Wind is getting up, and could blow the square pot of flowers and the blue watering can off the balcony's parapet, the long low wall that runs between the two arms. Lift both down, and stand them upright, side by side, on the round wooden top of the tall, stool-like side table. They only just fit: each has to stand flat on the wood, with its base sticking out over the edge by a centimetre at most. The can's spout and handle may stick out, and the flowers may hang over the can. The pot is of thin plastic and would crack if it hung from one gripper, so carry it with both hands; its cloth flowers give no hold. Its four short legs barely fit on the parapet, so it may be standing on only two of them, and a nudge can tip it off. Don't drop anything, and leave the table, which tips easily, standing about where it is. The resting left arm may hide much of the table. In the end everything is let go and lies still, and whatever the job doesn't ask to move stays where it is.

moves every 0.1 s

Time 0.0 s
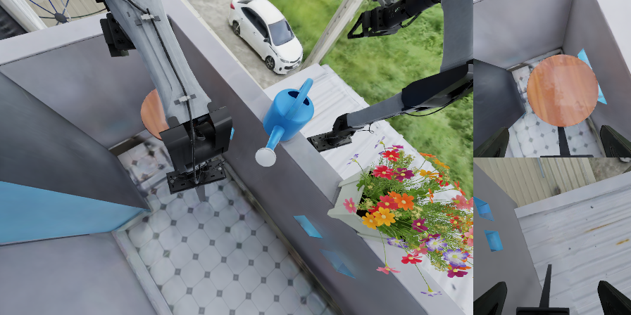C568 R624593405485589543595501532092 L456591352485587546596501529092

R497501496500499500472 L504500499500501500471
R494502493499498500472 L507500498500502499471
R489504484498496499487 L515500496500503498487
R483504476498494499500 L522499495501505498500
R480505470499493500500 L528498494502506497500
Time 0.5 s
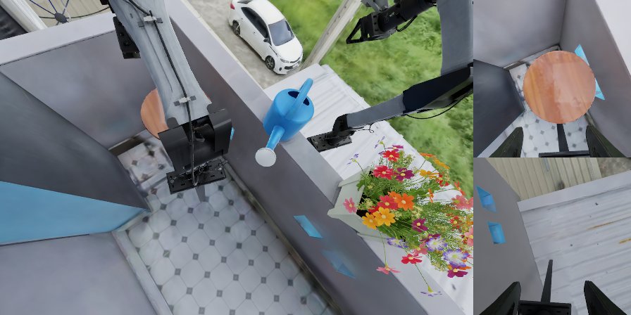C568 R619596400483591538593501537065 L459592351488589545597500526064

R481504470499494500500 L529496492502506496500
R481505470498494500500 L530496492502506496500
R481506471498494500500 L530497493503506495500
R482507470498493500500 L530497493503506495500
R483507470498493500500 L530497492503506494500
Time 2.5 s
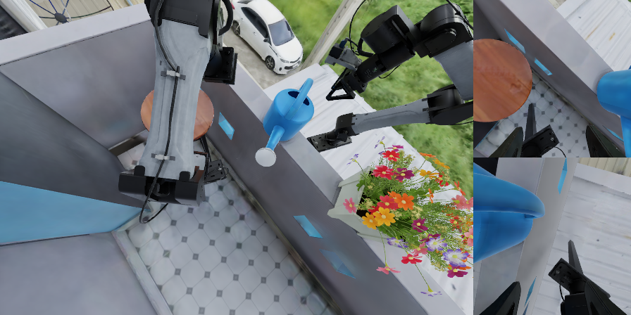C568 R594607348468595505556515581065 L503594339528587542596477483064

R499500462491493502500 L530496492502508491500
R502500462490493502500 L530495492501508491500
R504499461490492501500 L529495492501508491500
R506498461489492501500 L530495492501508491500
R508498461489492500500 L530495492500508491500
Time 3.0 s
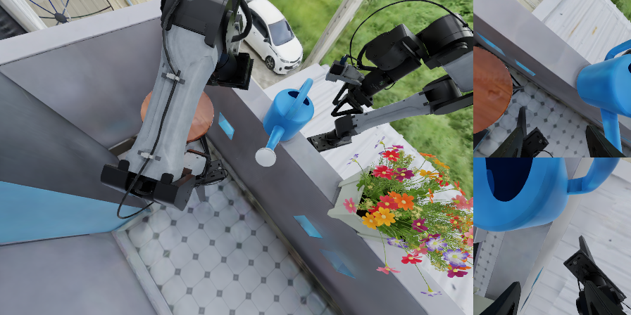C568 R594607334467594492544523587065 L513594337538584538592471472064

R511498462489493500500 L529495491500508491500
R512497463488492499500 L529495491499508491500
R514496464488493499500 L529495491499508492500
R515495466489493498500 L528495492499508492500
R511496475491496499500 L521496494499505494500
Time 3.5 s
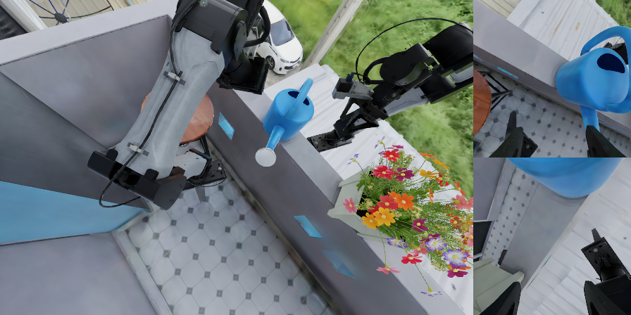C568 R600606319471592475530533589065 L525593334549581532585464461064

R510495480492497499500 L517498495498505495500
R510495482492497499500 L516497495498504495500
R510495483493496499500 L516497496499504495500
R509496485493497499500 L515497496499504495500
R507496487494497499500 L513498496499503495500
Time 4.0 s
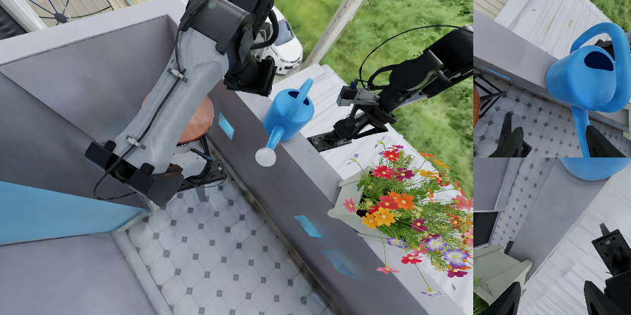C568 R603606314474591469527538589065 L529593333553580529582461458064

R507496488494498500500 L512498497499503496500
R507496488495497500500 L511497497499503496500
R508496489495497500500 L511496497499503496500
R507496490495497499500 L511496497500503496500
R505496492496499500500 L509496497500503496500
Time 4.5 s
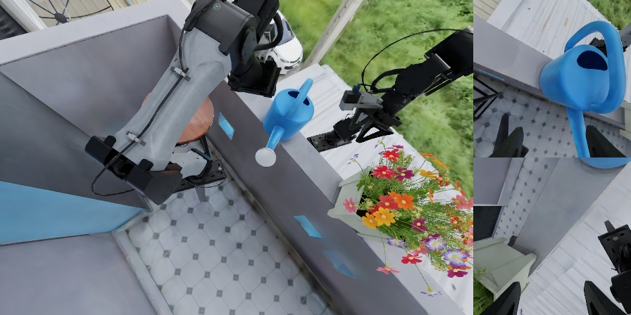C568 R606605311477590464524541588065 L532593332556579527580459456064

R503497494496499500500 L506497498500502497500
R502497495497500501500 L505497498
R501497496497500501500 L505497498
R501497497 L505497498
R501497497 L504497499
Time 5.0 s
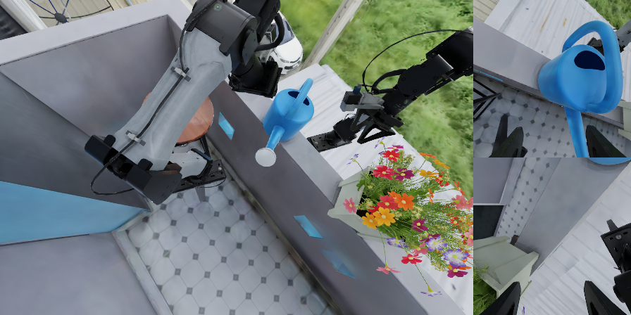C568 R606605310476590463524542587065 L533593332557578526579458455064

R501498498 L503498499
R501499498 L502498499
L501499499
hold
hold
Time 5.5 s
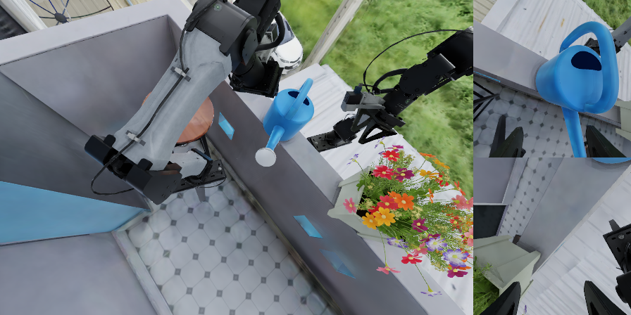C568 R606604309476589462524544587065 L534593332558577525578457455064

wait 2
L504497499503501501500
L507495498505503502500
L513489497511503504500
L518483499516503506500
L520477503519500506500
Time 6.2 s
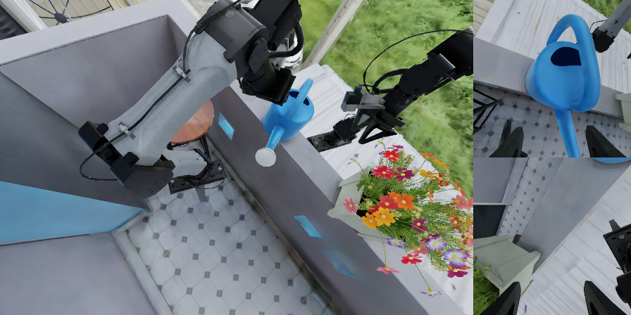C568 R606604309476589462524544587065 L540592328559577525574462444064

L520473509520496505500
L521475515518492506500
L521477518516490507500
L523483521513487509500
L523488521511485512500
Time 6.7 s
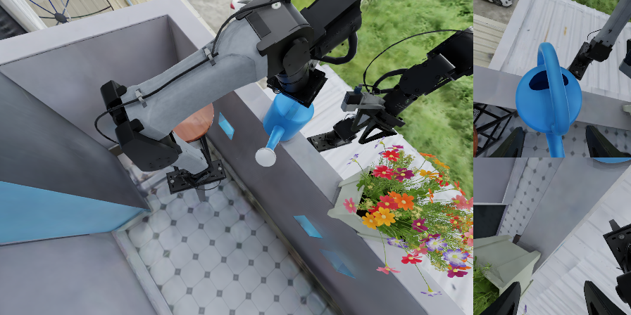C568 R606604309476589462524544587065 L554585328551577538576481438064

L521498518509485515500
L518503515507486515500
L509501513507489511500
L504501513506491505500
L499501512506493501500
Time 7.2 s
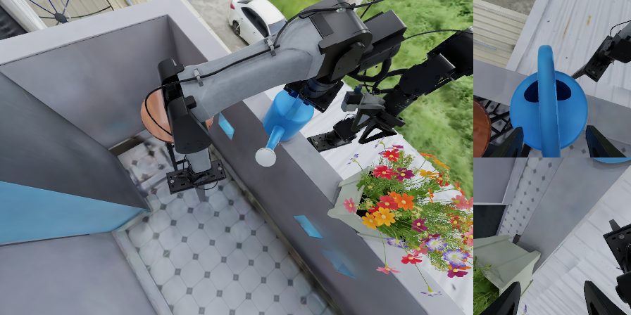C568 R606604309476589462524544587065 L561590330533583545583497445064

L498503510505495501500
L498508508504496502500
L497507506504497502500
L496505506504498502500
L495504506503498501500
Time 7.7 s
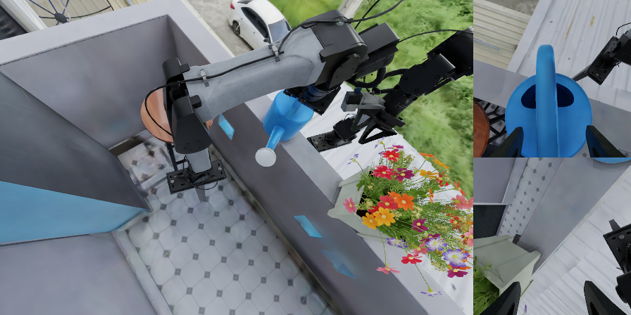C568 R606604309476589462524544587065 L563594332531583546584499446064

L495503506503498500500
L494502506504498500500
L494499505504498500500
L493496506503498500500
L494494506504498500500
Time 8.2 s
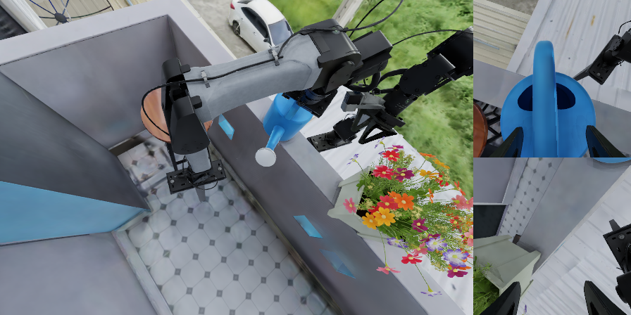C568 R606604309476589462524544587065 L563597332531583546584499446064

L494494506504498500500
L494494505504498500500
L494494506504498500500
L495494505503498500500
L497497503
L498499502
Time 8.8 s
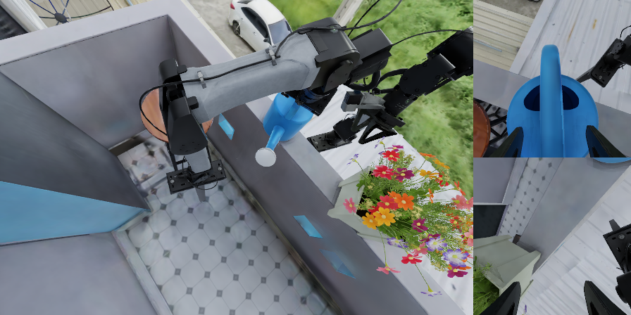C568 R606604309476589462524544587065 L562595333530582549585500447064

hold
hold
hold
hold
L500499500500500500460
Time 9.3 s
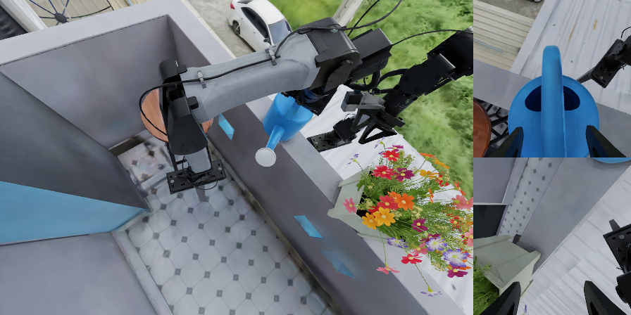C568 R606604309476589462524544587065 L562595333530581549585500448053

L500499500500500500460
L500499500500500500460
L500499500500500500475
L500500499499500500479
L500500499499500500479
L501500499499500500479
L501500500
L501500499
L501499499
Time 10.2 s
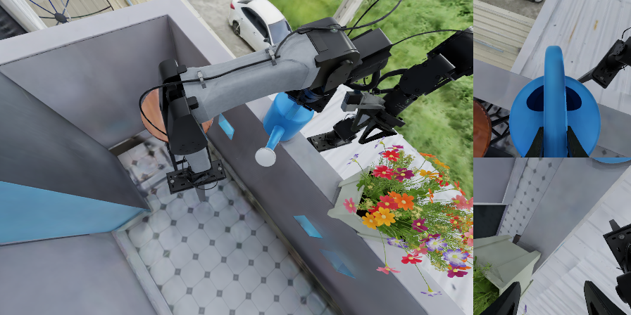C568 R606604309476589462524544587065 L561595333530581550586500448021

L501499499
hold
L502500500
L502500501
L502500501
L502500500
L502500500
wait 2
L500495501
L500490501
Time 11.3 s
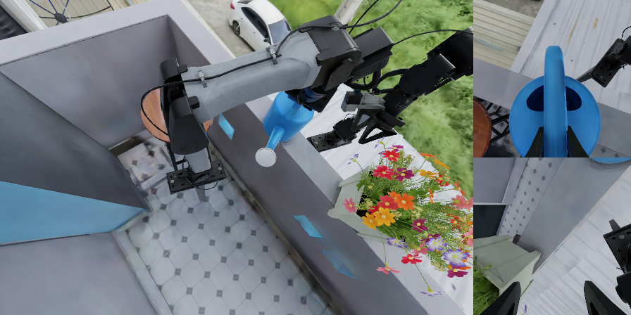C568 R606604309476589462524544587065 L562595333529582548585500448021

L490484504501497500490
L480479508502493499490
L471478514503489498490
L467479516504487497490
L463481517504486496490
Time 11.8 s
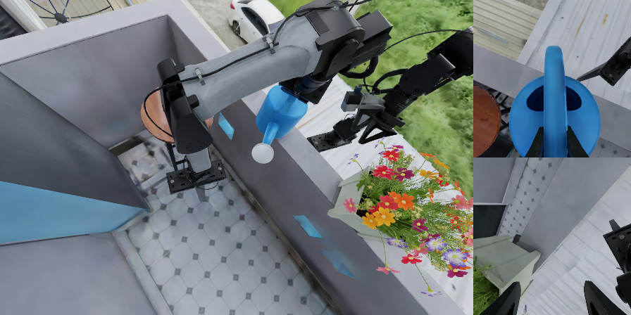C568 R606604309476589461524544587065 L554592336522585548589502455021

L460480516505486496490
L458480516506486496490
L458484515505487497490
L458488516505488498490
L457492514504489499490
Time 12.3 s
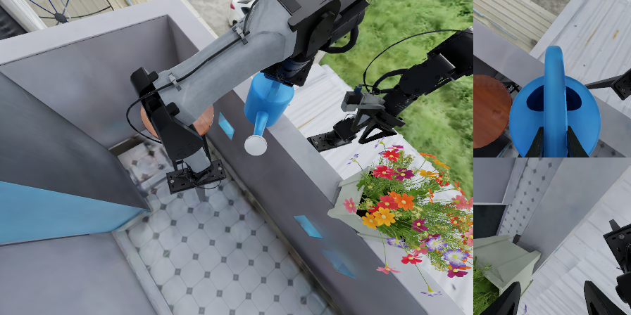C568 R606604309476589461524544587065 L540587343518583553595498470021

L458497512503490501490
L459501511502492502490
L460503510502493502490
L461504510501494502490
L462503510502495501490
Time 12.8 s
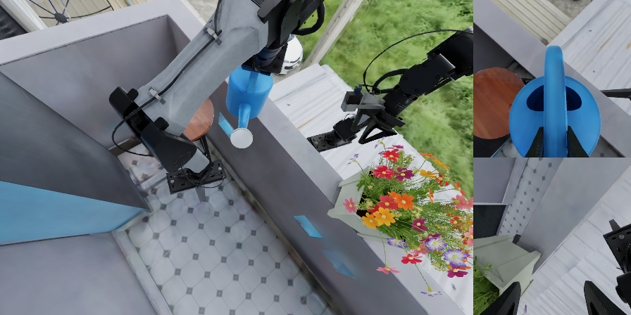C568 R606604309476589461524544587065 L526587348510583555598499483021

L464503510502496501490
L464505508502497501490
L465506508502497502490
L466507507501498502490
L466507507501498501490
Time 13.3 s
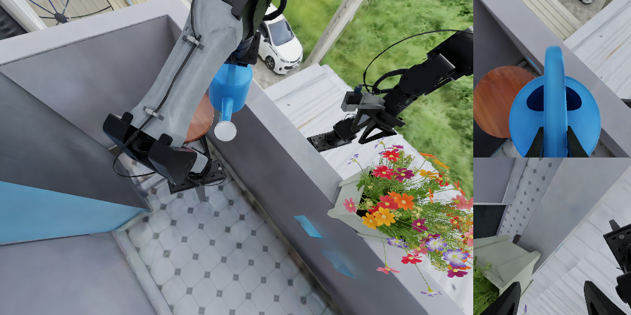C568 R606604309476589461524544587065 L511589353505582556600499493021

L467508506501499501490
L468509505501499501490
L469510503
L469511503501501501490
L470511502502501501490
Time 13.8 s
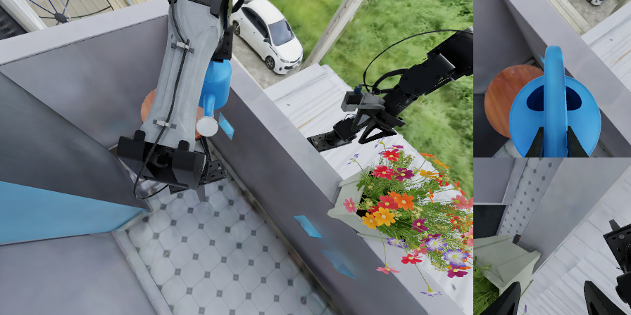C568 R606604309476589461524544587065 L494592358500583556600499501021

L471511501502501501490
L471512500501501501490
L471513500
L472514499501502500490
L473514499502502500490
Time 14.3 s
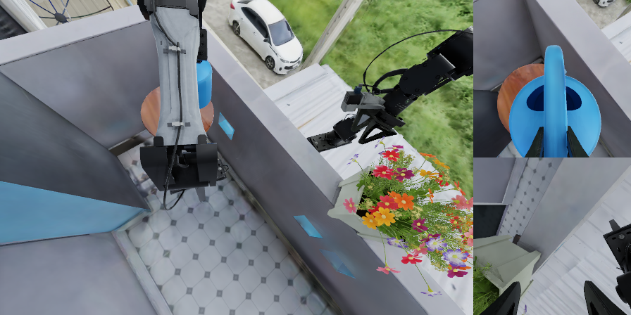C568 R606604309476589461524544587065 L480597359497583556600500507021

L475514498502502500490
L475514497502502500490
L475515495502502500490
L475516495502502500490
L476517495502502500490
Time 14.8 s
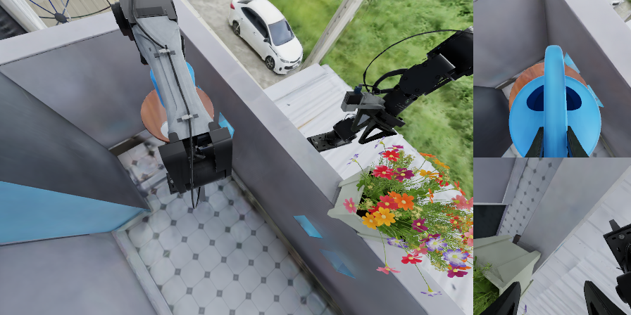C568 R606604309476589461524544587065 L465603358494583556599499512021

L477517495502502500490
L477519494501501500490
L477520493501501499490
L477522493500500499490
L480522493501500499490
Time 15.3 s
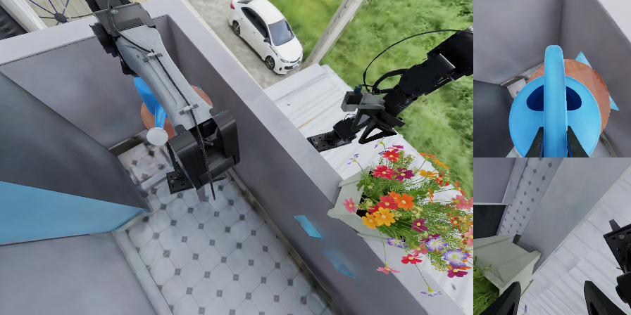C568 R606604309476589461524544587065 L453609356490582556599500517021

L488517496
L492516496501502499490
L494514497501502499490
L494515496
L496514496501501498490
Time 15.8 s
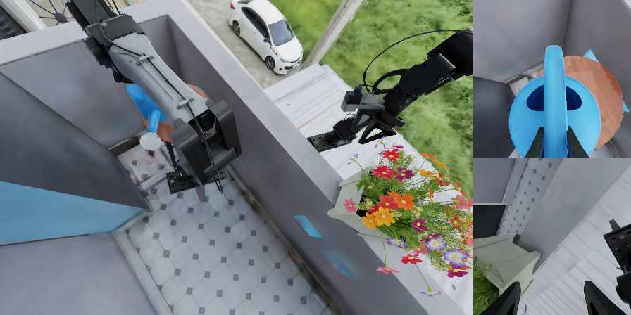C568 R606604309476589461524544587065 L446614353489582556598501519021

L497512497
L499512499
L501512500501501499490
L502513499
L502513499
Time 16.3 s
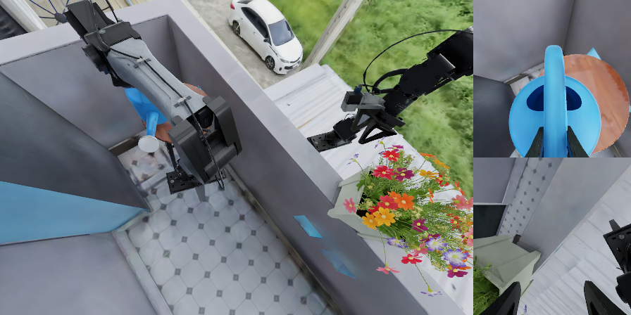C568 R606604309476589461524544587065 L444617353488582556598500520021

L503510499
L503508499
L504506499
L504505500
L504505500
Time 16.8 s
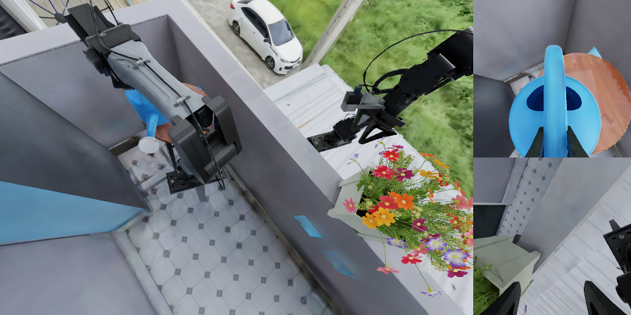C568 R606604309476589461524544587065 L443618352488582555598500520021

L504505500
L504503500
L503500500
L502498500
L501498500
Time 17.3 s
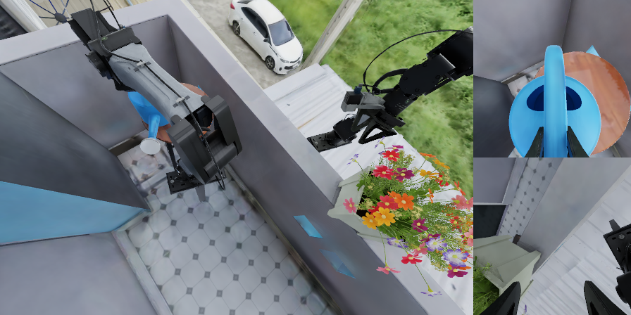C568 R606604309476589461524544587065 L444620352490582556598499519021

L500497500
L500498500
hold
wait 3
L499501500
L498502501
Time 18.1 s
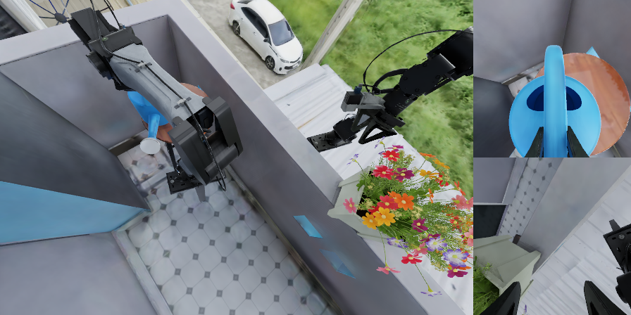C568 R606604309476589461524544587065 L444619353490582557598499519021

L497505502
L497508502
L498509501
L499510501
L499512501
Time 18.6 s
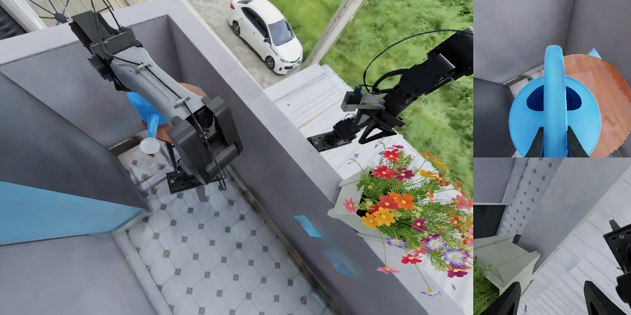C568 R606604309476589461524544587065 L443621353489581557598500519021

L498513502
L499513501
L499512501
L499511501
L500511500
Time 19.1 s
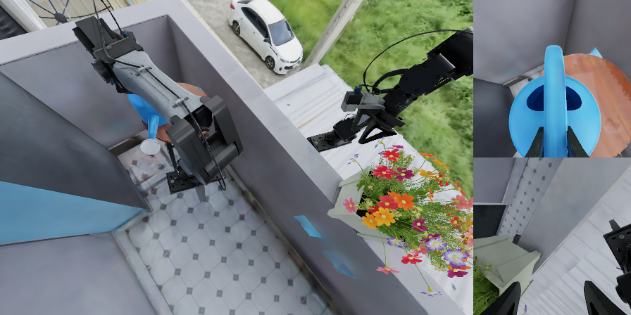C568 R606604309476589461524544587065 L443623353488581558598501519021

L500512500
L500510500
L500508500
L499506501
L499506501
L499506501
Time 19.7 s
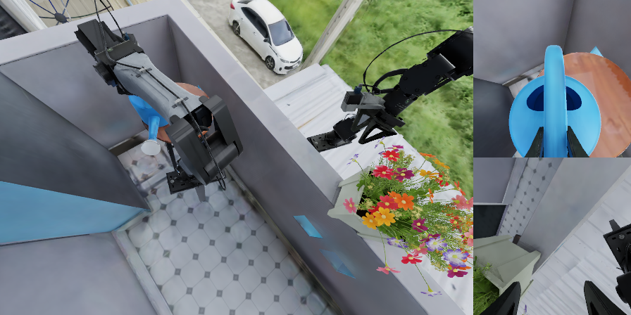C568 R606604309476589461524544587065 L443624353489581557598500519021

L499506501
L500505501
L500503500
L500500500500500500490
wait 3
L500500500500500500540
L500500500500500500540
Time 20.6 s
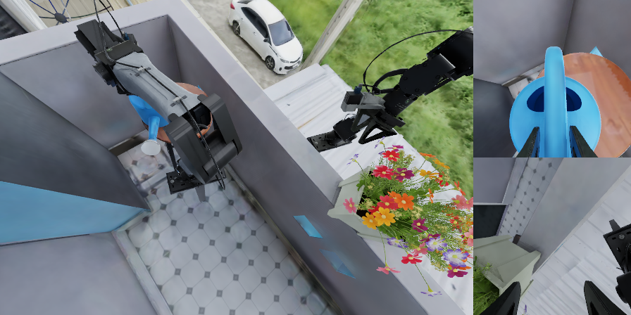C568 R606604309476589461524544587065 L443625354489581558598500519045

L500501499499500500532
L500501498499500500505
L500501498
hold
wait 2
R502499498501497500500 L500494498
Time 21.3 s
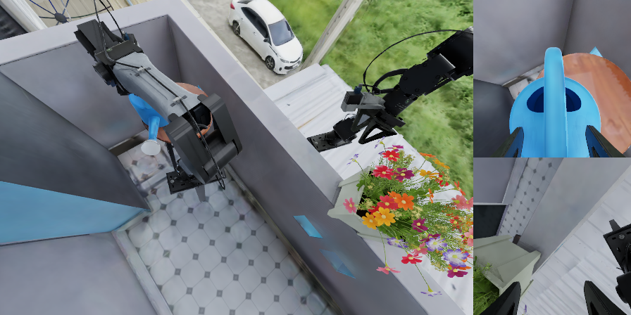C568 R606604309476589461524544587065 L443625354489581558598500518063

R503499497502495501500 L500487497
R506497494503490503500 L504472496
R509495492505487504500 L507458497502500504500
R506495494504490504500 L506462499503500505500
R504493494504490505500 L515464500503500507500
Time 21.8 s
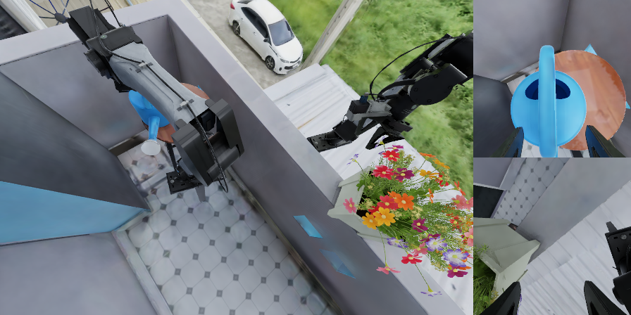C568 R610605306481590460509542590065 L446618351491583555598498518063

R505491494504489505500 L526469499501501505500
R504490494503490505500 L525473498501500504500
R506489493503490505500 L525473497502499504500
R508488492502488506500 L530477495501499503500
R506489493502490506500 L527479496502499503500
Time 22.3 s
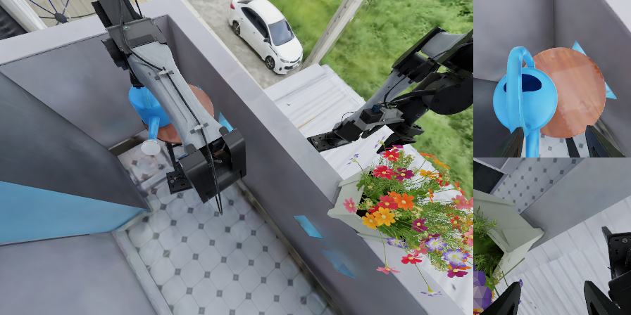C568 R615603302485590460490539592065 L459611349493584554599501512063

R507489493501490505500 L527479495502499502500
R510488491501488505500 L531481492501499501500
R509488492500490504500 L527483493501499501500
R510488492500490504500 L527483492502499501500
R512487491499489504500 L530485490501500500500
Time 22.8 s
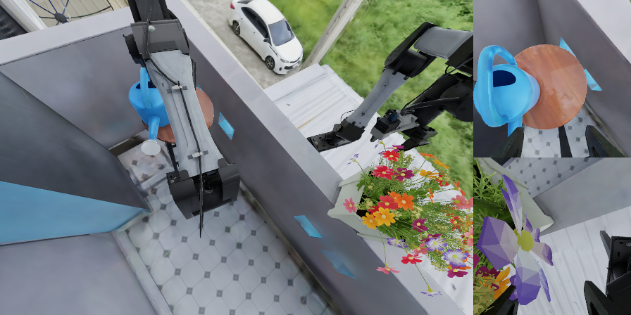C568 R621600298489590458470537588065 L474608346497585552600501504063

R510488492499491503500 L526486491501500499500
R510488492499492502500 L526486490501500499500
R513487491498491502500 L529487489501501499500
R511488492498492502500 L526488490501501499500
R512487492498492501500 L526487489501500499500
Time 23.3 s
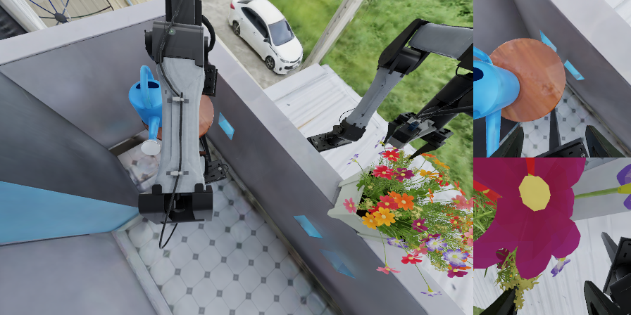C568 R627598294495589456457538582065 L487606342504587549600498495063

R513486491498491501500 L529488487500502499500
R512488492498493501500 L524489489500501499500
R513488492498493500500 L524488489500500499500
R515487492497492499500 L528488488500502499500
R512487492497493499500 L524489490500501499500
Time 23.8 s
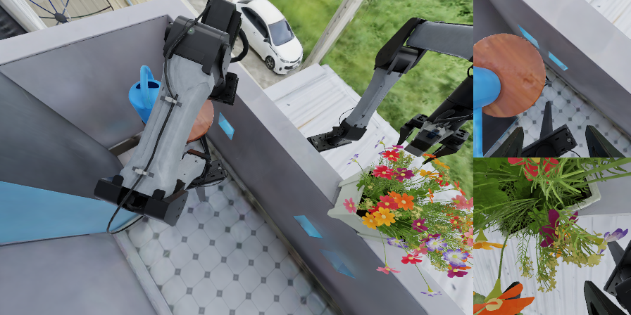C568 R634594291502589454446540574065 L502604335512589543598496481063

R514487492497493498500 L525488491500500499500
R518486490497492498500 L529489491500501500500
R516487491497493498500 L526489493501501500500
R516487489497493497500 L525489493501500500500
R517485487496492497500 L529488493502500501500
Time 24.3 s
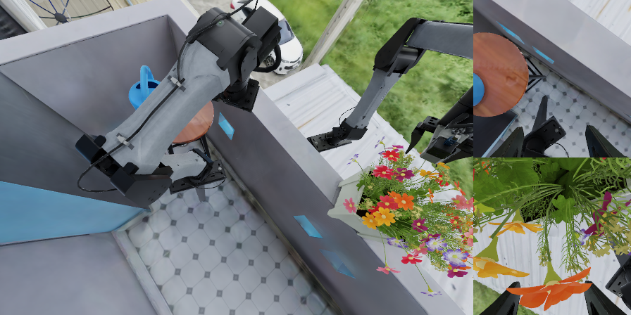C568 R639592289508588454440541568065 L514603330515592537596496471063

R516486488496493497500 L526487494503500500500
R516486486496493497500 L527487494504499500500
R517486484496493497500 L529487493504500500500
R515486485495494498500 L526487495504499499500
R513488483496494499500 L527488494505499499500
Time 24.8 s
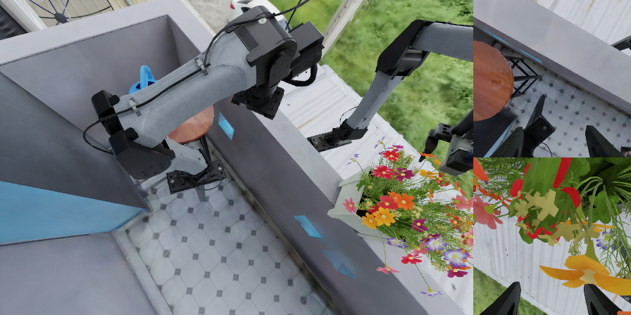C568 R646590282515587453434544561065 L529601325516592535592498461063

R511487481495495500500 L530487491506500499500
R509488482496495500500 L527488493506499499500
R507491480496496502500 L528489493506498498500
R505492477496496503500 L531488491507499498500
R503492479496496504500 L527488492506499497500
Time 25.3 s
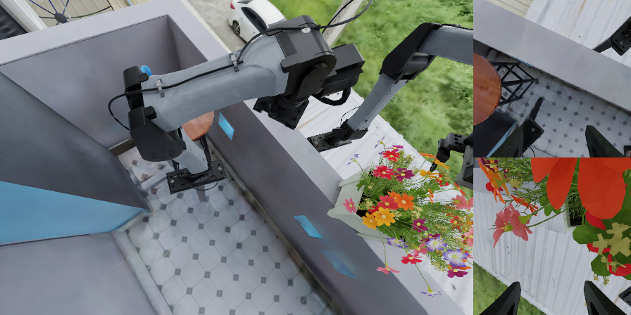C568 R650588275517586452431545557065 L543599319518591536589500455063

R499494479496496506500 L528489491507499497500
R497494477495497508500 L531488489507499496500
R496494479495498508500 L527489490507499496500
R493496478495498509500 L528490489507498496500
R490496476495499511500 L531488487508499495500
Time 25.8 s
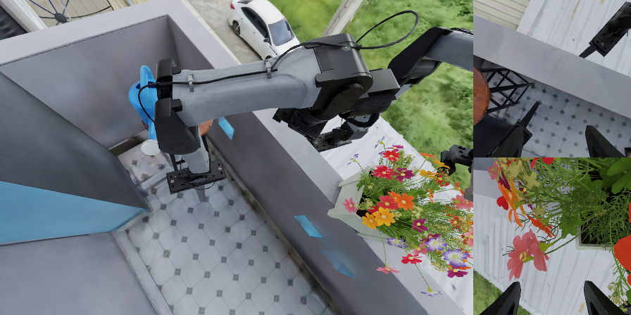C568 R650590268513586451427541554065 L555597312522589539587500451063

R490496479496499510500 L528489488507499495500
R488497478496499511500 L528491487507498495500
R487497477496499512500 L531490485508498494500
R487496479496500511500 L527490487507498494500
R485498479496500513500 L528492486507498493500
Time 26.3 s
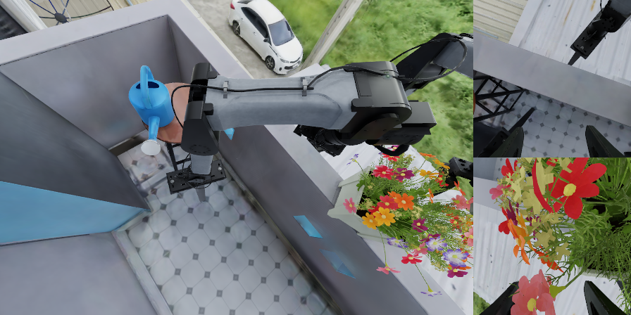C568 R647592260504587450422534552065 L567597304526587543585500448063

R483498478496501514500 L531490483508499492500
R484497480497501513500 L528490484507499492500
R483499480498501514500 L530491484507498491500
R481498478497501515500 L533491482507498490500
R483497481497501513500 L530490483507498490500
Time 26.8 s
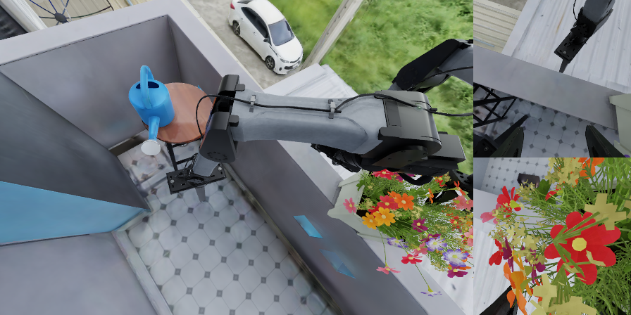C568 R642594254491586450418523553065 L578596295532583546584498445063

R481498481497501515500 L530492482507498490500
R479498480497501516500 L533492480507498489500
R480499482498501515500 L529491482507498489500
R479502483500502517500 L530493481507497489500
R477503482501502518500 L532492479507497487500
